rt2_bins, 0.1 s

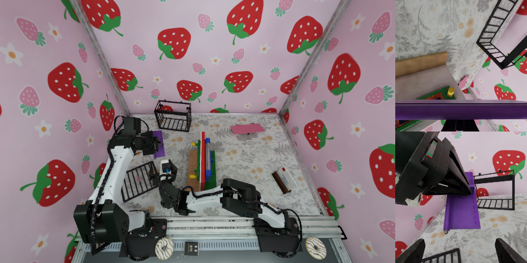R 236 231 200, 95 31 4, 31 -92 -25, 80. L 327 243 234, 52 -40 -76, 85 17 49, 6. Camera -117 65 878, 62 -1 -78, -1 -100 0

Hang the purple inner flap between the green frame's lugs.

0 128 128 128 128 128 128 32 128 128 128 128 128 128 255
